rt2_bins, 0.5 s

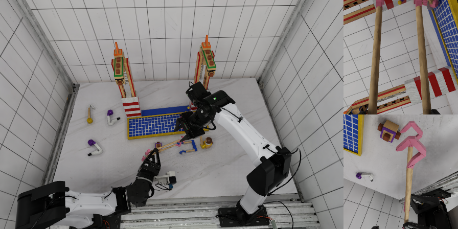R 274 -48 224, -7 55 -83, -87 -43 -22, 45. L 218 58 167, 96 -27 -9, 1 34 -94, 53. Camera -99 -2 933, 55 -2 -83, -4 -100 0

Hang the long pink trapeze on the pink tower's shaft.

0 128 128 128 128 128 128 136 127 128 127 128 128 128 220
